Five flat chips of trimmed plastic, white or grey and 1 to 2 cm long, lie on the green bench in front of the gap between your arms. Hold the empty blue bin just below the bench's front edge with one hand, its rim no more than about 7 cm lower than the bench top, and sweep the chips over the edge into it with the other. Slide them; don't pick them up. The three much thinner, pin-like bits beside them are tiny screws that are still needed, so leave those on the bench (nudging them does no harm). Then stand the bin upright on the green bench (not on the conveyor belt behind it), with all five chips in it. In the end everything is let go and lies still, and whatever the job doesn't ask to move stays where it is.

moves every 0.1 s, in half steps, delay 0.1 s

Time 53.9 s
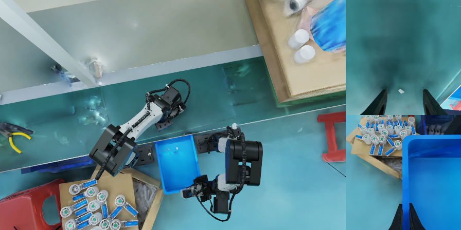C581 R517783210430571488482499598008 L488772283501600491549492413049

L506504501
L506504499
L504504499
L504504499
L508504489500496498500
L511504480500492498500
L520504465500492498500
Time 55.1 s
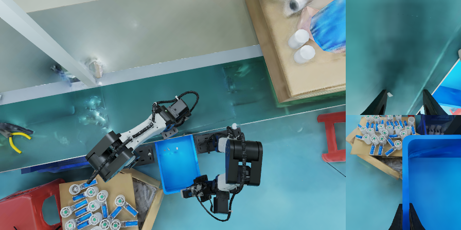C581 R517783210430571488482499598008 L494772274502600494549494413049

L523504445498492502500
L523504447498490502500
L523504445498490502500
L523504445498490502500
L523504447498492502500
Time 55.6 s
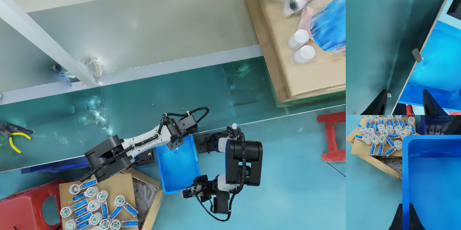C581 R517783210430571488482499598008 L500772263502600495549494413049

L523504447498492502500
L516474464498492502500
L511446482498492502500
L523442522500494502495
L537448548502500500495
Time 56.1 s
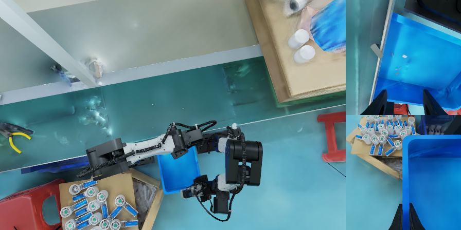C581 R517783210430571488482499598008 L505769255503600494550493414048

L528470551499504506500
L523492558498510510500
L525502559498516512500
L529502559498516510500
L521500544499514508500
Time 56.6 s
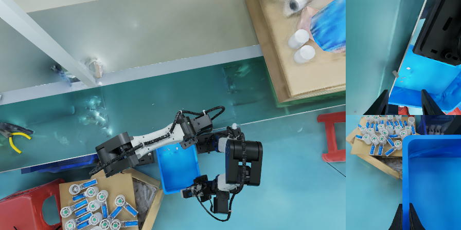C581 R517783210430571488482499598008 L514765266505600494550492414044

L513510531499514506500
L506520523499512508500
L507524521499510508500
L508524515499506504500
L510518512
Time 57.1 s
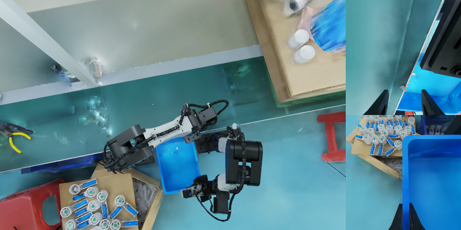C581 R517783210430571488482499598008 L516768270501600492546493411044

L511518508
L505518505
L500522498
L495524493
L495524491
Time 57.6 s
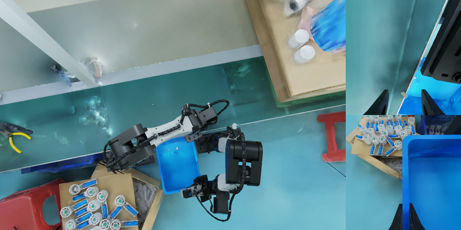C581 R517783210430571488482499598008 L517769271503600493545493411044

L497522491
L499516494
L500512498
L498512498
L498510500
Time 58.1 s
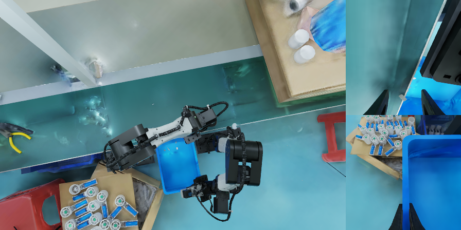C581 R517783210430571488482499598008 L517771270503600493544493411044

L498510498
L498510498
L498510500
L498510500
L498510500
L498510500
L498510500
L498510500
L498506500
L498504500
L500504500
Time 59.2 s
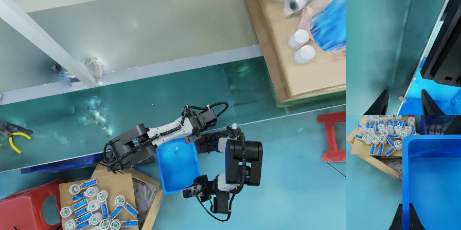C581 R517783210430571488482499598008 L517772270502600493545493411044

L493504491502500502489
L488504484502500502489
L489504470502500502490
L488504460500498502495
L490504450498496502500
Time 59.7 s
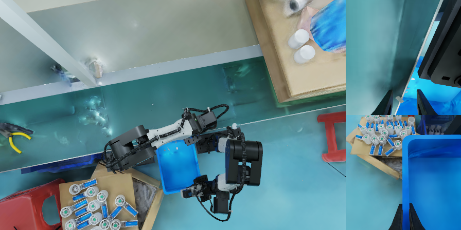C581 R517783210430571488482499598008 L517772268502600495544494411031

L492502448496492501500
L488476460495492503500
L484448473495492503500
L461436502497490504500
L443426525500488502500
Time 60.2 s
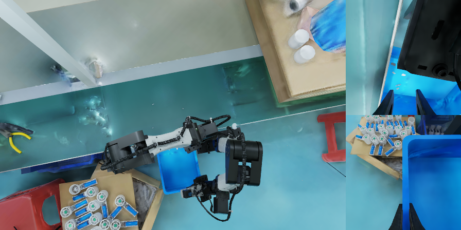C581 R517783210430571488482499598008 L516771261502600494546494411030

L442436531502490502500
L429450541501492504500
L420462542501496506500
L411468548501496506500
L404472545501496508500
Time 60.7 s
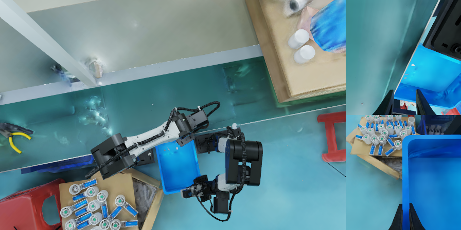C581 R517783210430571488482499598008 L508762269505600495555493417030

L404474541500498510500
L409476538500500510500
L427480523500504510500
L437482516500506510500
L441484513501506508500
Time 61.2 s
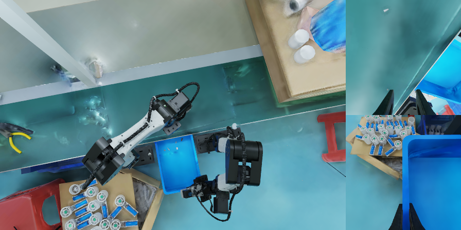C581 R517783210430571488482499598008 L495758278505600495561494421030

L443482515503504509500
L445482513503502509500
L452484508501504508500
L457484505501504508500
L461484506501504508500
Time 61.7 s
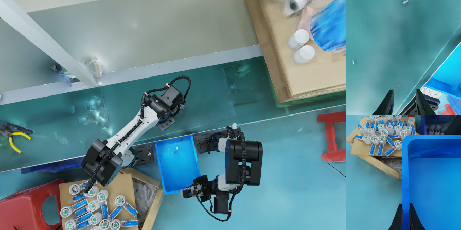C581 R517783210430571488482499598008 L489757282504600495562494422030

L465482504503504507500
L465482506503502507500
L465480506503502507500
L469482503503504507500
L476482500503504507500
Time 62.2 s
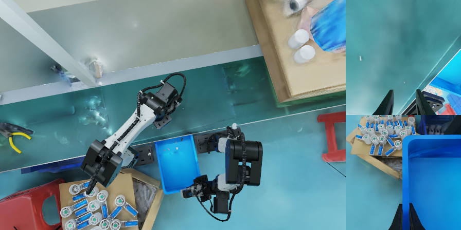C581 R517783210430571488482499598008 L486757284504600495563494422030

L480482497503504507500
L480482497503504507500
L480482497501504506500
L480482497503502505500
L480482497503502505500
L482482499503502505500
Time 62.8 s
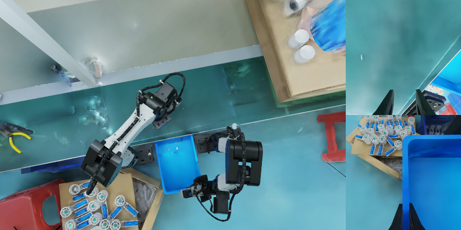C581 R517783210430571488482499598008 L485757284503600495562494422030

L482484497501502506500
L480484497501502506500
L480484497501502506500
L482484499501502506500
L482484499501502506500
L482484499501502506500
L482484499501502506500
L482484499501502506500
L486484500
L490486500
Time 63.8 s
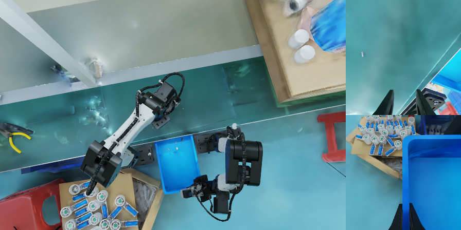C581 R517783210430571488482499598008 L484756284501600495562495422030

L494492501
L496494501
L498496502
L500496502
L500496502
L500496502
L500496502
R507500471 L481490507502498498500
R512500441 L460486512504494499500
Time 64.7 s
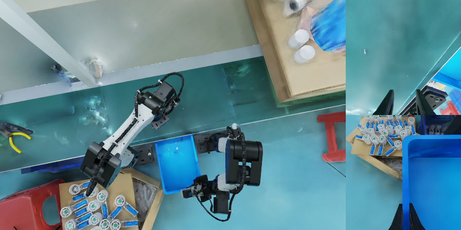C581 R517783210430571489483499598008 L483755284500600495562496421030

R513500429 L453486513502494500500
R517500422 L444486511502496500500
R517502430 L437486512500498502500
R518506428 L429482515500496502500
R512506449 L446486509
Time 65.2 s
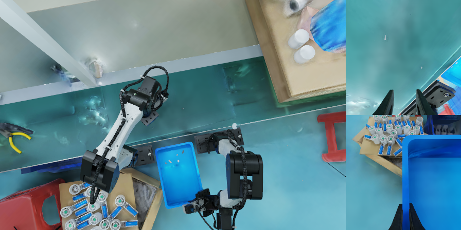C581 R519783194431571487481500598008 L472752287502600497568497427030

R512500449 L446486509500500502500
R513496447506504503493 L442484511500500502500
R517492432506504503493 L428480517502496502500
R515494448 L447484512
R508470475 L448486510500502500500
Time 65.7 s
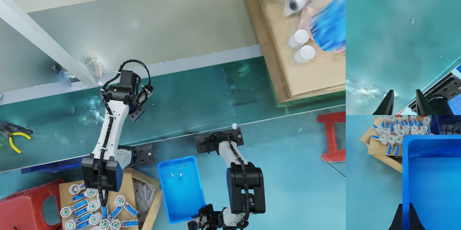C581 R522781178431571486481501598008 L459749291501600498573498432030

R504448499508504503493 L442486511498500500500
R502426500508504503493 L428482517498496500500
R503428494 L449492512
R503412494 L454496511494502499500
R502408502 L448496510494502499500
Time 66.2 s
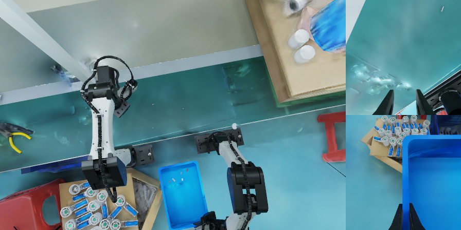C581 R523773175431572489482498598008 L446745294500600501577501436030

R503398507 L432490517496496499500
R501412506 L447494514
R500410510 L475502506
R499410516 L496508499494506499500
R499400518 L502510498494504497500
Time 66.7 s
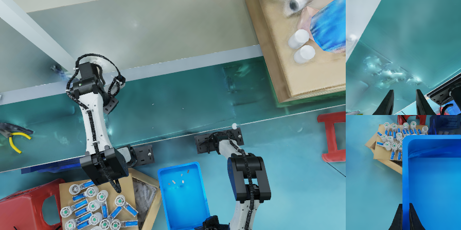C581 R523759174431571489482498598008 L436743296499600501579502438030

R500414514 L502508500494502497500
R496430540 L504508501
R489446567 L502508500
R484450587 L502510500
R486466573 L502508502
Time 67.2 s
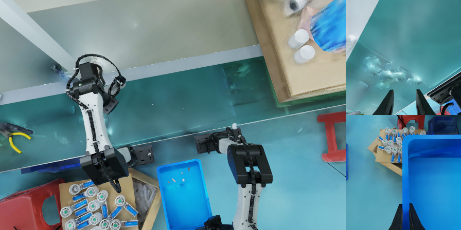C581 R523745179431571487482500598008 L436743296499600501578501437030

R484482574 L502508502
R481498580 L502510502
R478502596 L502508502
R482496574 L502510500
R483494570 L502510500
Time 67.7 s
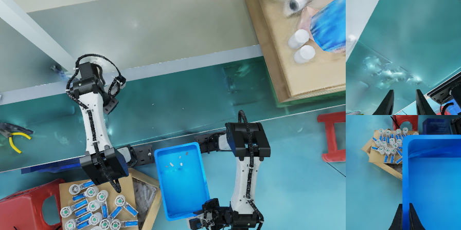C581 R520742195430571489482498598008 L436743296499600501578501437030

R484498574 L502510500
R482502588 L502510502
R485500568 L502510500
R487502569 L502508500
R486506573 L502506500
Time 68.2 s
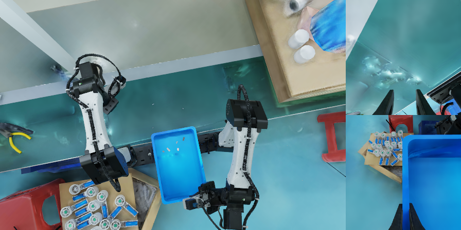C581 R517740209429570488483500599008 L436743296499600500578501437030

R486508587 L502506500
R491508569505498495493 L502506500
R493510568505500495493 L502506500
R493514570505502493493 L502504500
R489516583505504493493
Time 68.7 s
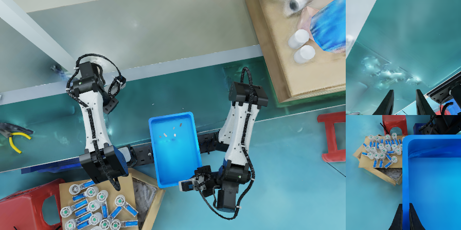C581 R513738224428568490486500599008 L436744296500600499578500437030

R493512566505502493493
R494514562505506493493
R492514562503510492493
R486516575501518492493
R492514551501512492493
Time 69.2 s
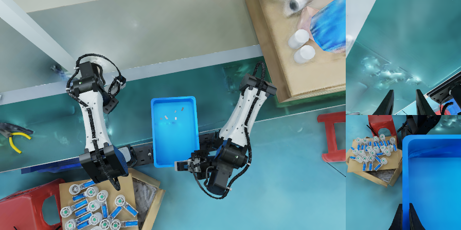C581 R509738241427569499497499600008 L436744296500600499578499437030

R490510547501516494493
R484510548499522494493
R486510538497520495493
R481506544494526497493
R477504543492526499493
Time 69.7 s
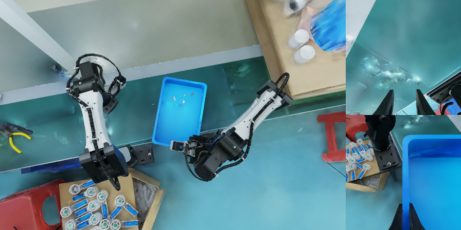C581 R506739256430570517519495598008 L436744296500600499578499437030

R477502531490522500493
R471500532489524504493
R464498533489524506493
R466498523489520508493
R469498531491524509493
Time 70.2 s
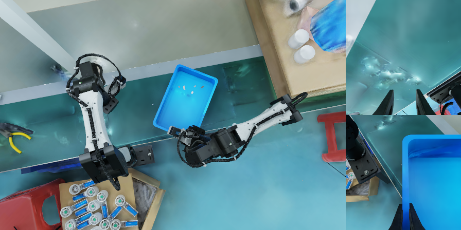C581 R505739269439572534542493590008 L436744296500600499578499437030

R466498533490526511493
R475498555490540511493
R484498564492544511493
R498498561492542513493
R508498562494542515493
